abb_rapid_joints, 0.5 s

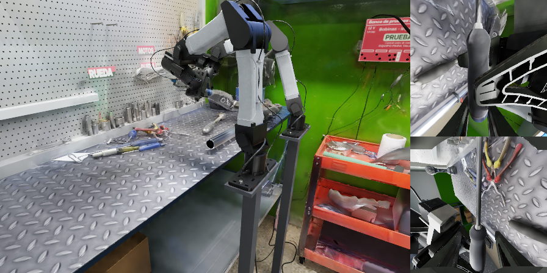R joints 17 109 87 -46 -54 29, 367 22 169, -2 84 -54, -2 -54 -84, 59. L joints -12 95 72 -48 56 -23, 308 20 174, 0 -84 -54, 2 -54 84, 28. Camera -231 826 352, 53 -77 -36, -83 -56 0
T_ROB_R: MoveAbsJ [16.7,109.2,87.4,-45.5,-54.4,28.7], vmax, fine, tool0;
T_ROB_R: g_MoveTo 59.4;
T_ROB_L: MoveAbsJ [-12.1,95.0,71.7,-48.1,55.5,-23.2], vmax, fine, tool0;
T_ROB_L: g_MoveTo 28.3;

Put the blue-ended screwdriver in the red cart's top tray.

T_ROB_R: MoveAbsJ [16.7,108.9,87.3,-45.4,-54.4,28.7], vmax, fine, tool0;
T_ROB_R: g_MoveTo 11.8;
T_ROB_L: g_MoveTo 12.0;
